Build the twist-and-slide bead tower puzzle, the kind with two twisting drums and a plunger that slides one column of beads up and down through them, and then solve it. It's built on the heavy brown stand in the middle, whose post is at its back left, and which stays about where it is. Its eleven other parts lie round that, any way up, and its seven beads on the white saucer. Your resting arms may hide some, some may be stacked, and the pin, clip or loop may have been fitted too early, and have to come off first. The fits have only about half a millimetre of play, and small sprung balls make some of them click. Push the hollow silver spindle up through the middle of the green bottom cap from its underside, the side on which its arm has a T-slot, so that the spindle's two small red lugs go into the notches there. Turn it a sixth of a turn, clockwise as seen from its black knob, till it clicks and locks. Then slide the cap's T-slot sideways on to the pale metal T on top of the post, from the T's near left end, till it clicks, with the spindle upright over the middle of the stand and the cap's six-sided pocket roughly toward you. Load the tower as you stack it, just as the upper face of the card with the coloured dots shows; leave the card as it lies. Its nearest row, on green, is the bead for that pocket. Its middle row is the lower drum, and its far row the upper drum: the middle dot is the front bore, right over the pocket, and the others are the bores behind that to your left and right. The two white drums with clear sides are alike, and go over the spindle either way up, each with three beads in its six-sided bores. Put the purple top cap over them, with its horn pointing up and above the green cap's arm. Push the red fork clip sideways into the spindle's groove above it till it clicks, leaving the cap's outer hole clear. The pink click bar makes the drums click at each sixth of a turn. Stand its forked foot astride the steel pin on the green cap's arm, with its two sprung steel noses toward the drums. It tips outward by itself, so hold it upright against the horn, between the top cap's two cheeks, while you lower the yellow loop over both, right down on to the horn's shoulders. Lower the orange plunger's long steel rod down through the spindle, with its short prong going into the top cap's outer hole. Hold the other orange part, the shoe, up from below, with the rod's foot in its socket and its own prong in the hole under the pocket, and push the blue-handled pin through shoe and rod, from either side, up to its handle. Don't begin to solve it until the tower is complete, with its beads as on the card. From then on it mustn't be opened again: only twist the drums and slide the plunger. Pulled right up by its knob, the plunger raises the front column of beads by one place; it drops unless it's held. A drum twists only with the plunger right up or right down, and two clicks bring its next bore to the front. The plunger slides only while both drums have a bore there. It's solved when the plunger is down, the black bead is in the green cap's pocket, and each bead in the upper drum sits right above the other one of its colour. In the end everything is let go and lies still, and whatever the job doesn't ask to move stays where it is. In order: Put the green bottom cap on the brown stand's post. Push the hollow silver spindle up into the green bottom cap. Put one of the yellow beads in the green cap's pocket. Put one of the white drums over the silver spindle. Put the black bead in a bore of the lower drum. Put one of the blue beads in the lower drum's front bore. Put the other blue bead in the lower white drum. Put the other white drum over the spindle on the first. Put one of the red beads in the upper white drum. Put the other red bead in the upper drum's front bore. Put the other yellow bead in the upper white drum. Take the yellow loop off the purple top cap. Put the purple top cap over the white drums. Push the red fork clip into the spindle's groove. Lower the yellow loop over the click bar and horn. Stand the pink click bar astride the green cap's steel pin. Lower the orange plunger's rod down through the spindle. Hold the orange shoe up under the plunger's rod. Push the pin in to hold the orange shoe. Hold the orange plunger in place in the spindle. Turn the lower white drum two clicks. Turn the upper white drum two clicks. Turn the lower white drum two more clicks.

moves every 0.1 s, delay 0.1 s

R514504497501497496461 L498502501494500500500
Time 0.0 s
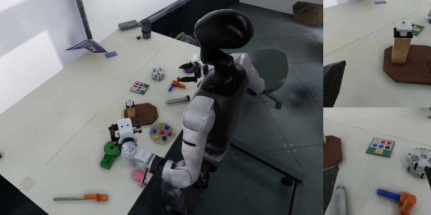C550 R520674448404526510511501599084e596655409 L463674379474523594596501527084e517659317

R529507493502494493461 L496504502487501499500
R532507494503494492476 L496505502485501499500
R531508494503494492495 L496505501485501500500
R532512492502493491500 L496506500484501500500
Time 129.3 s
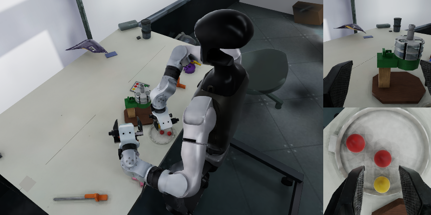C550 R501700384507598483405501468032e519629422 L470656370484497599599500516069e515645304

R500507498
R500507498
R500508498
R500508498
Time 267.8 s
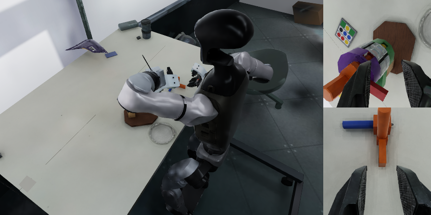C550 R535696452432565534545501589027e602645417 L496658397500588547525545414030e485594338

R502500501 L510523487513491487500
L509523487513490487500
L509523488513490487500
L509522489513490488500
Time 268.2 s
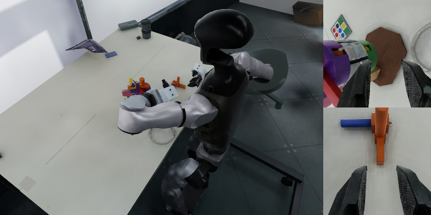C550 R535696453432565534545500589027e602644417 L497667392505580560547551428030e483603329

L507521491513489488500
L504520492513488488500
L503519493513487488500
L502518494513486488500
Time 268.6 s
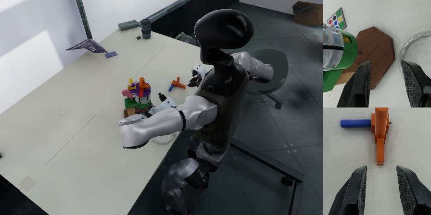C550 R535695453432565534545500589027e602644417 L497676388505570571564552444030e483611324

L502516496512486487500
L501515498512485487500
L499513500512484487500
L498511501511485487500
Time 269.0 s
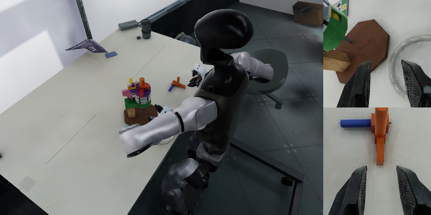C550 R535696453432565534545500589027e602644417 L497683386500560580580548464030e483619323

L498504503508489491500
L498502504506490491500
L499503504506490490500
L499505504506489489500
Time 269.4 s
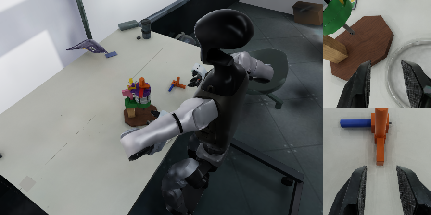C550 R535696453432565534545500589027e602644417 L495687386494553584588542479030e483625324

L499501504504492493500
L499500505504492493500
L499500505504491491500
L499502505505489489500
